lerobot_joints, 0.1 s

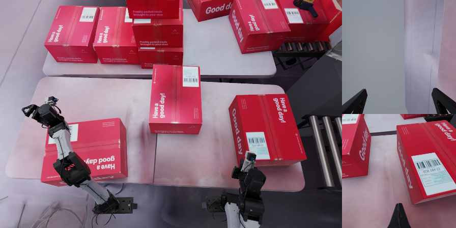R joints -11 29 55 -60 0 0, 182 -346 287, 82 -16 -55, -20 -98 -1, 0. L joints 33 118 96 8 -37 79, 443 721 281, 32 93 -19, -2 -19 -98, 94. Camera -17 0 1248, 42 -1 -91, -1 -100 1
{"right_j1.pos": -11.3, "right_j2.pos": 28.9, "right_j3.pos": 54.8, "right_j4.pos": -59.6, "right_j5.pos": 0.1, "right_j6.pos": 0.3, "right_grip.pos": 0, "left_j1.pos": 33.2, "left_j2.pos": 117.8, "left_j3.pos": 96.0, "left_j4.pos": 8.1, "left_j5.pos": -37.1, "left_j6.pos": 78.8, "left_grip.pos": 99}

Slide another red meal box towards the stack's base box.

{"right_j1.pos": -11.3, "right_j2.pos": 28.9, "right_j3.pos": 54.8, "right_j4.pos": -59.6, "right_j5.pos": 0.1, "right_j6.pos": 0.3, "right_grip.pos": 0, "left_j1.pos": 35.9, "left_j2.pos": 118.6, "left_j3.pos": 96.3, "left_j4.pos": 6.2, "left_j5.pos": -43.5, "left_j6.pos": 77.1, "left_grip.pos": 100}
